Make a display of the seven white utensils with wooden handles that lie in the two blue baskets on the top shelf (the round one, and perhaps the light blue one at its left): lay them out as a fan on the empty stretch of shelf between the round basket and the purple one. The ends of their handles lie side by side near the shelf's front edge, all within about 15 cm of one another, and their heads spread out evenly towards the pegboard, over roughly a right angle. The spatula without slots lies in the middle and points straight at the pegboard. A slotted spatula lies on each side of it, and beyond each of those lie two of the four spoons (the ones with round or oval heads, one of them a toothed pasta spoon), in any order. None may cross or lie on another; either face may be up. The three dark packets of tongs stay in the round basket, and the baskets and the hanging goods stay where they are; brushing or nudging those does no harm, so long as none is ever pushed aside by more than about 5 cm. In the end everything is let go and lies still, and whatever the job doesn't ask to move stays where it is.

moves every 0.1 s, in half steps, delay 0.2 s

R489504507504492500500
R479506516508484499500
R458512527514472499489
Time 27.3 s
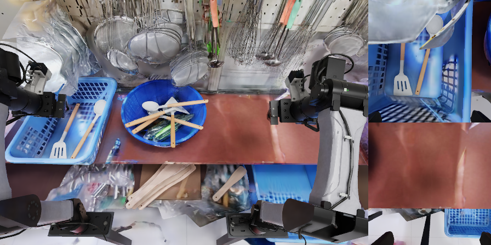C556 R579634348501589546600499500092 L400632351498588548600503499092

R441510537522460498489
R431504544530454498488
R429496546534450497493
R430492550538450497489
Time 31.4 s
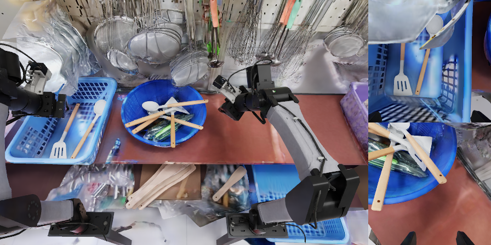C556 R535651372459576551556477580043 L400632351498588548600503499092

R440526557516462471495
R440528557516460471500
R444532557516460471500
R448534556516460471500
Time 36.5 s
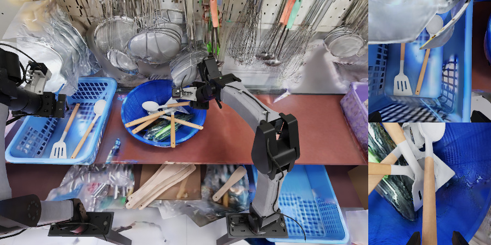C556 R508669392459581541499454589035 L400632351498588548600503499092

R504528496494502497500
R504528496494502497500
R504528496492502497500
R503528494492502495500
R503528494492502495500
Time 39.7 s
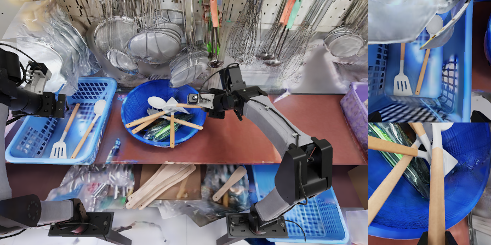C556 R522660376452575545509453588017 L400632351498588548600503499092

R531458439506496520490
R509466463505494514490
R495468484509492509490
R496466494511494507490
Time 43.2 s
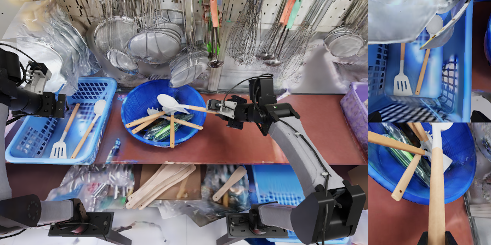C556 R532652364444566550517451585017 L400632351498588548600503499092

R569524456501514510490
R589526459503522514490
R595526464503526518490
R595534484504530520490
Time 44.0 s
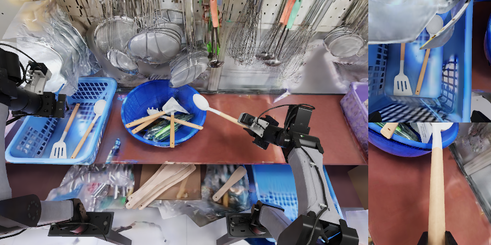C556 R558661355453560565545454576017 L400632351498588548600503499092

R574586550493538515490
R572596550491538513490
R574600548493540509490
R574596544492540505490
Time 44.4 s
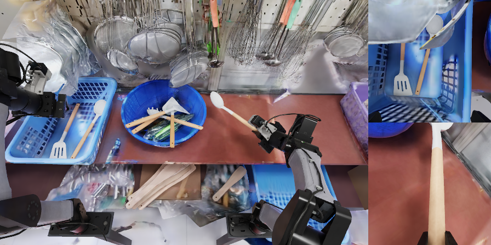C556 R570673359461558572561458567017 L400632351498588548600503499092

R570590540492540501490
R559576533494534498490
R550568528496530498490
R540556519498524498490
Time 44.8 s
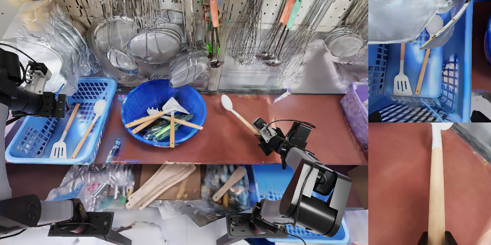C556 R580691365471561574574466557017 L400632351498588548600503499092

R531550514498518498490
R523546510496514498490
R519546507496512500490
R516538503494510500490
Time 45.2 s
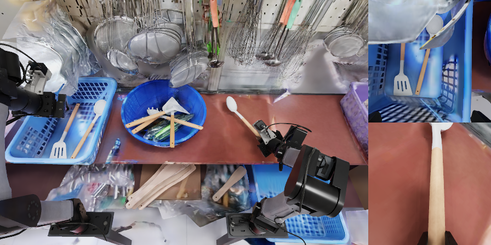C556 R584699367477561576578465551017 L400632351498588548600503499092

R512530499494508500490
R510516501496506500490
R506510500496506500490
R504514498494506500490
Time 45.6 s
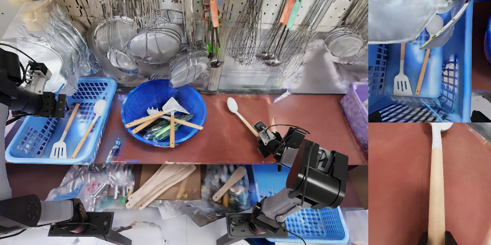C556 R585701368479561576579465550017 L400632351498588548600503499092

R504514498494506500490
R504514498494506500490
R504514498494506500490
R504514498494506500490
R504514498494506500490
R506514498494504500490
R504512498
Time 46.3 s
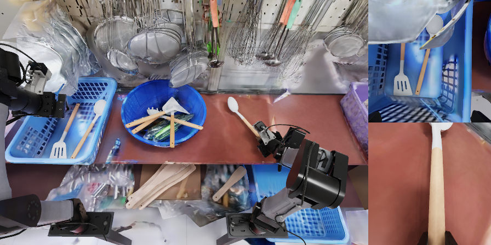C556 R585701368479561577579464550017 L400632351498588548600503499092

R502510498
R500510498
R500510498
R500510498
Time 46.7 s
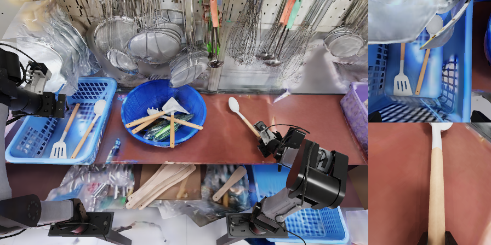C556 R586701368481561577580464549017 L400632351498588548600503499092

R498510498
R500510498
R500506498
R500504500
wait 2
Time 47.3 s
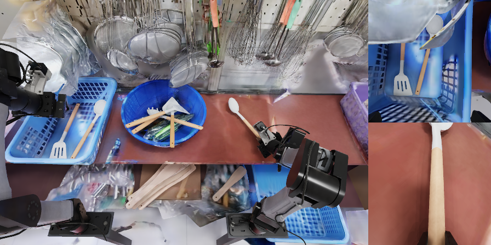C556 R586702368481562576580465549017 L400632351498588548600503499092

hold
hold
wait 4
R500500500500500502521
R500500500500500502521
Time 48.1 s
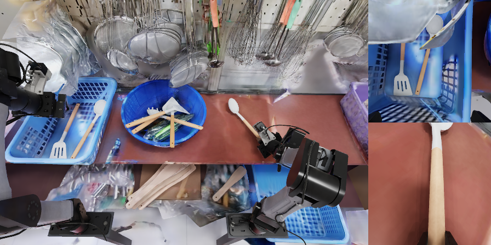C556 R586703368481562576580465549017 L400632351498588548600503499092

R500500500500500500517
hold
hold
hold
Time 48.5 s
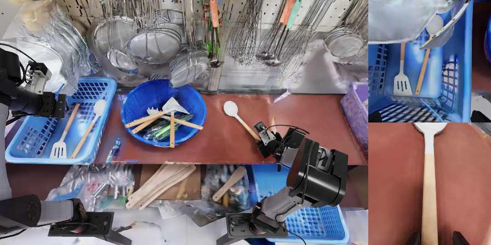C556 R586703368481562576580466549036 L400632351498588548600503499092

R500486500
R500472500
R498440500
R500406502
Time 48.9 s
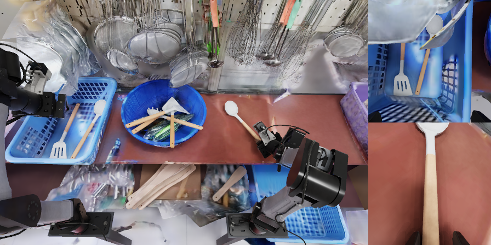C556 R586703368480563575580466549036 L400632351498588548600503499092

R482394505498508506500
R464408501487516515500
R436440497474524524500
R425458494468532531500
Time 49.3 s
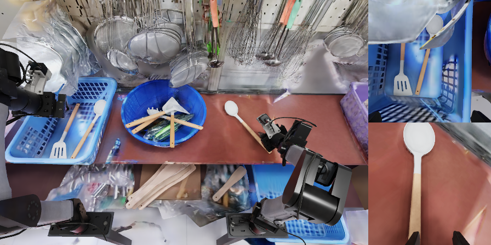C556 R586689370482560578581464546036 L400632351498588548600503499092

R425462494466538531500
R431460496466544531500
R434454497470546529500
R434452497472546526500
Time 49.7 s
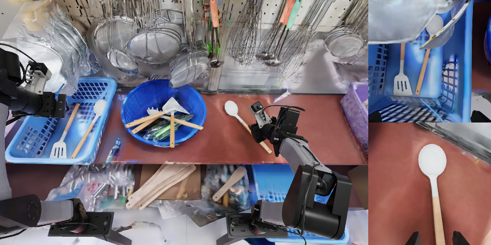C556 R572681372480567572589481542036 L400632351498588548600503499092

R433454493472548526500
R433452493472548526500
R433456493472550524500
R433466491470550525500
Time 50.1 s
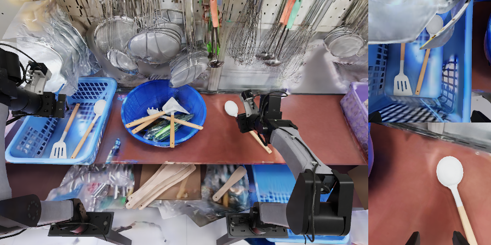C556 R557673374481572566596499529036 L400632351498588548600503499092

R431472488468550523500
R433474485468550523500
R431472486470550521500
R430472484470550521500
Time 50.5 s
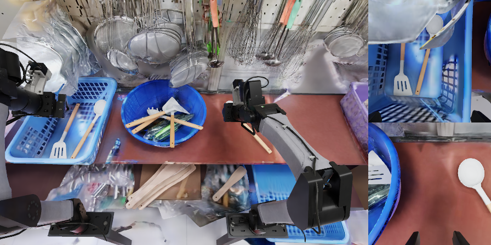C556 R542664375481577561598516510036 L400632351498588548600503499092

R428478482470550521500
R428482482472550520500
R424490482471550518500
R422496482471550518500
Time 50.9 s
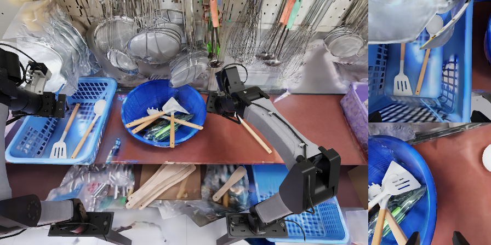C556 R527658376481582554595530489036 L400632351498588548600503499092

R418506485471552516500
R418514483471552516500
R418524485471552516500
R417530487471552514500
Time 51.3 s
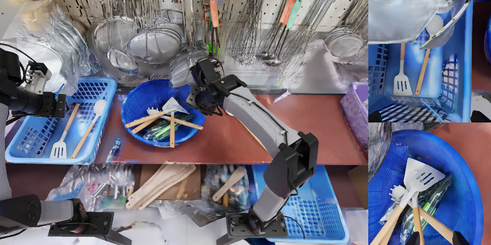C556 R512656375480585548587538469036 L400632351498588548600503499092

R417536491471550514500
R415540493473548514500
R423544494473546512500
R427544494475542512500
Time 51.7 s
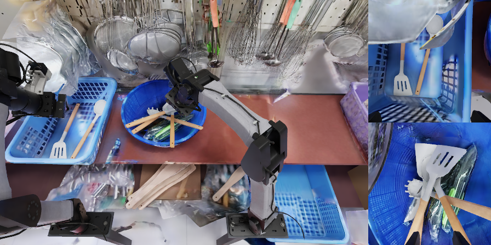C556 R494659376478588541572543446036 L400632351498588548600503499092

R435544495477538512500
R441544493477534510500
R465532489480522506500
R487522485486514499500
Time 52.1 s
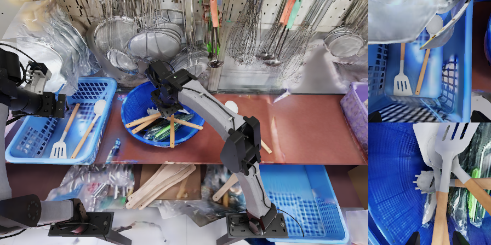C556 R480664378477590537555544429036 L400632351498588548600503499092

R506516477489506493500
R509508481491502493500
R507510483493500493500
R505510484495498492500
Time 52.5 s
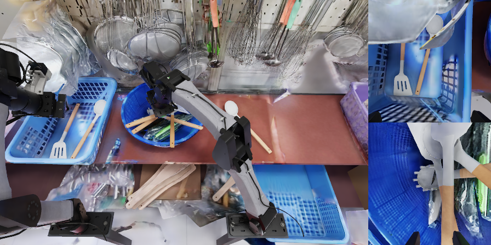C556 R474667379476591534545542421036 L400632351498588548600503499092

R507516483493498491500
R507516483493498491500
R507516483493498491500
R507516483495498490500
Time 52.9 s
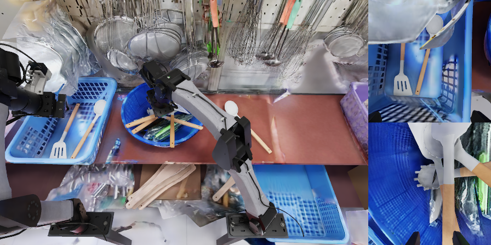C556 R474666379475591534544542421036 L400632351498588548600503499092

R505516484495498490500
R505516486495498490500
R505516486495498490500
R505516486495498490500
R505516486495498490500
R505522486495496490500
R505528486495496490500
R505530490497496490500
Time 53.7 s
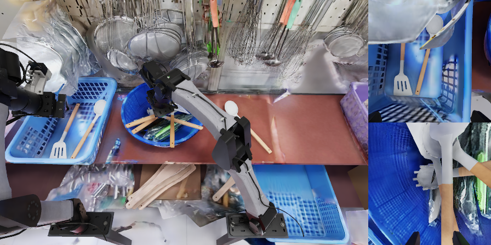C556 R474667378476591534545541420036 L400632351498588548600503499092

R505534492497496490500
R504546496499494488500
R500548500501494488500
R500544502503492490500
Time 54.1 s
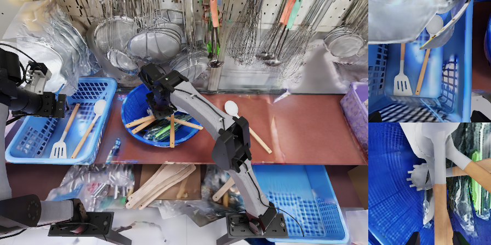C556 R474669377478592531546538420036 L400632351498588548600503499092

R498542506503494492500
R501540510505494492500
R499534512505496494500
R501530510505496492500
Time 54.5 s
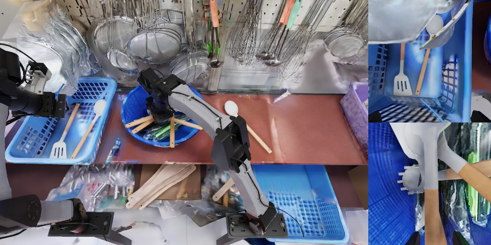C556 R474674376479593530548536420036 L400632351498588548600503499092

R501530510503496492500
R503532510503496492500
R501532510503496494500
R501528510505496494500
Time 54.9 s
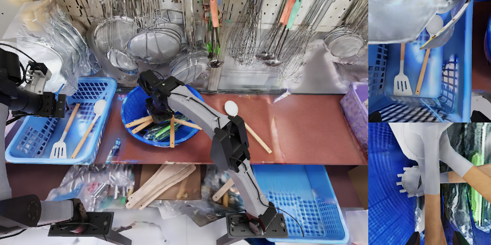C556 R473677377479593530548536420036 L400632351498588548600503499092

R503526508503496494500
R504524506503496494500
R506522505503496492500
R506520503503496492500
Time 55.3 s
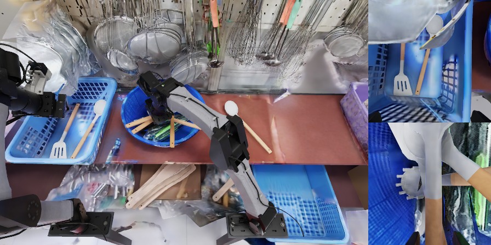C556 R473678378479593530548537421036 L400632351498588548600503499092

R506518503503496492500
R506518503503496492500
R506518503503496492500
R506518503503496492500
R506518503503498492500
R506516503502498494500
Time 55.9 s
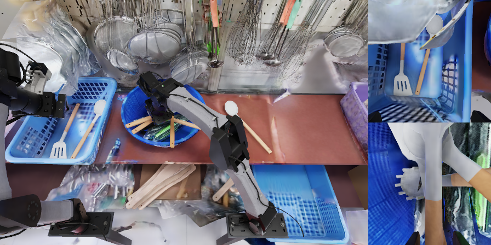C556 R473679378479593531549537421036 L400632351498588548600503499092

R504514502
R504508502
R504506502
R504506500
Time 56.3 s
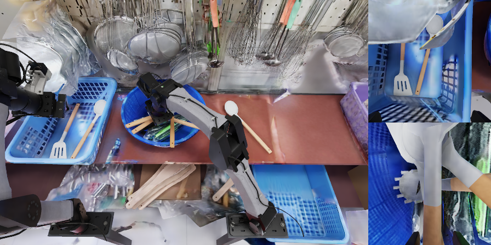C556 R473680378481593531550537422036 L400632351498588548600503499092

R504506500
R504506500
R504506502
R504504502
R504504502
R502504502
R502502502
R502502502
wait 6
R500498502
R498494504
R498494504500500500464
R498488504502500500464
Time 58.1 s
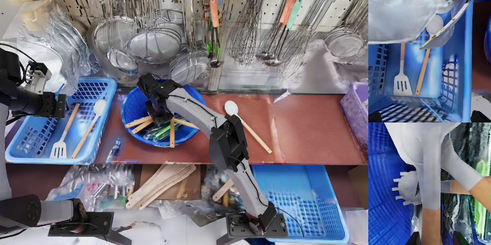C556 R473681378481593531551536422036 L400632351498588548600503499092

R500484500500500500486
R502486500500500500486
R502486500500500500486
R504472496
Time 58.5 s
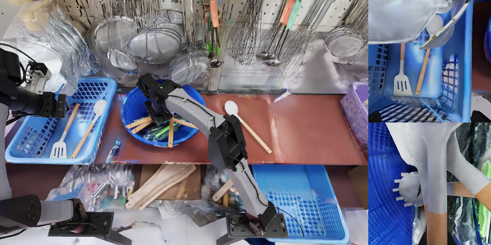C556 R473682379481593532551537422016 L400632351498588548600503499092

R505456492
R510432481504504500490
R516412471508508499490
R526388452512504499490
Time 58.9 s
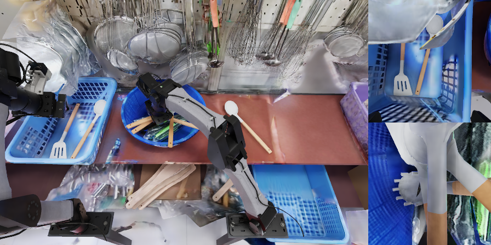C556 R473680379482593531551536422016 L400632351498588548600503499092

R535354439516498503490
R554328427522488504490
R572324422527482506490
R579356429526476504490
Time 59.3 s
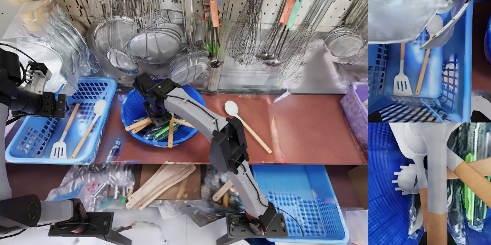C556 R474676374485593532553535423016 L400632351498588548600503499092

R576386442522476502490
R548424468518482503490
R521446490514488503490
R506466502510494503490
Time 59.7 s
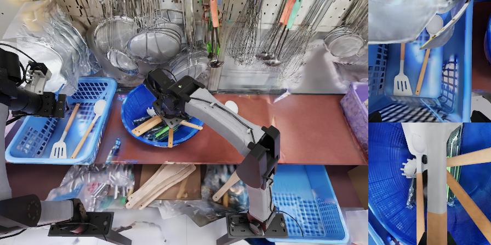C556 R485656361481590539561542433016 L400632351498588548600503499092

R500474504506498505490
R500474504506500505490
R500472504506500505490
R500472504506500505490
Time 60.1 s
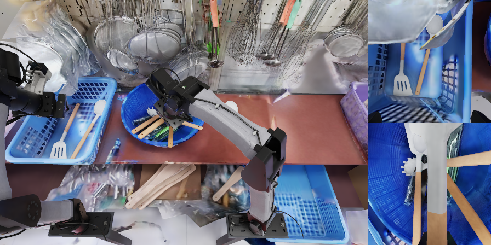C556 R486655360480590539564542436016 L400632351498588548600503499092

R500472504506500505490
R500472504506500505490
R500472504506500505490
R500472504506500505490
R500474504506500505490
R500474504506500505490
R500476502504502506490
R500476502504502506490
R502476502504502506490
R502480502504502506490
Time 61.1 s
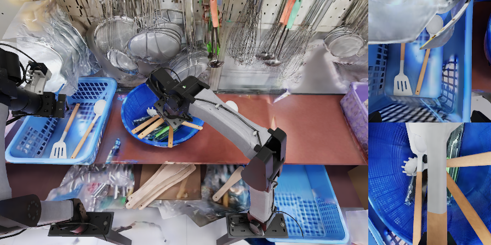C556 R486654361480590539565542437016 L400632351498588548600503499092

R502480500504502506490
R502482502504502506490
R502482500504502506490
R502482500504502506490
R504482500
R504482500
R504482500
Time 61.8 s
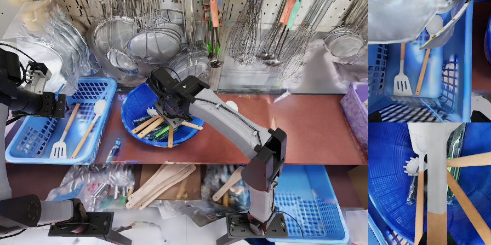C556 R486654361480589540564543437016 L400632351498588548600503499092

R504482500
R504482500
R516482499502498504490
R530484500504496502490
R532484497504494502490
R532484495502494504490
R558486501504488504490
R586494501502478502490
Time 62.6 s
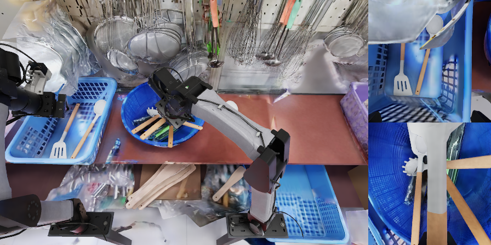C556 R488653360480589540567543439016 L400632351498588548600503499092

R613502503504470500490
R615498507506464502490
R603506506508458501490
R593514504506454502490
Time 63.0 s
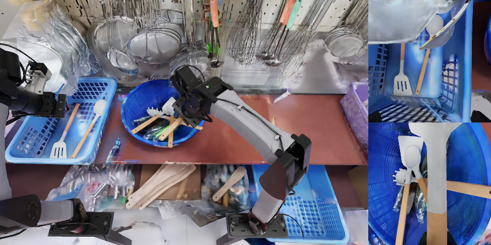C556 R504654362480590539572541444016 L400632351498588548600503499092

R585524503506452503490
R581528503506450503490
R578532502508450505490
R574532502511452507490
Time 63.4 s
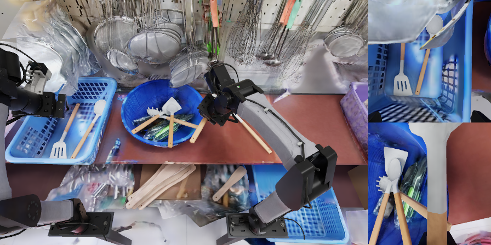C556 R523658364477590536581538456016 L400632351498588548600503499092

R572538500513452507490
R570538500513454507490
R568540500515454509490
R568540502515454509490
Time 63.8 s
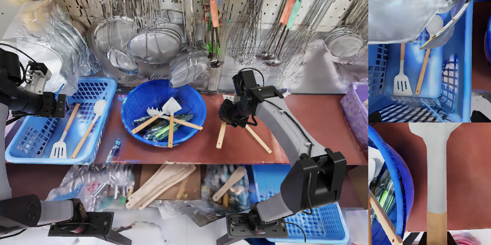C556 R540667365474591532588536470016 L400632351498588548600503499092

R570546502517456509490
R569552504517458509490
R571564506513458511490
R571570510513460511490
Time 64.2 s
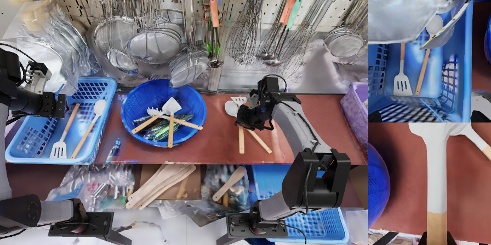C556 R556673365470590532592536486016 L400632351498588548600503499092

R576572520513460511490
R577570528517458511490
R568560545517460509490
R562544565521462506490
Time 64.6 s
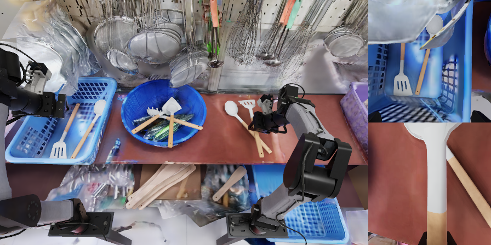C556 R573685367466589530594535500016 L400632351498588548600503499092

R547522582525466506490
R537516585523470506490
R524520578517474507490
R518528571511476507490
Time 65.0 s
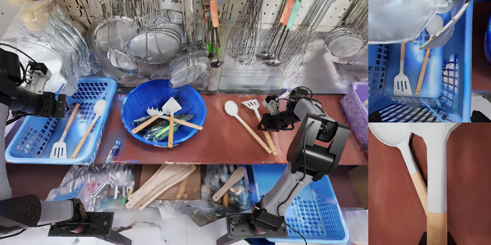C556 R585694375465589528593533514016 L400632351498588548600503499092

R504530546507484509490
R494530525503490512490
R486530505501496514490
R486530503501498514490
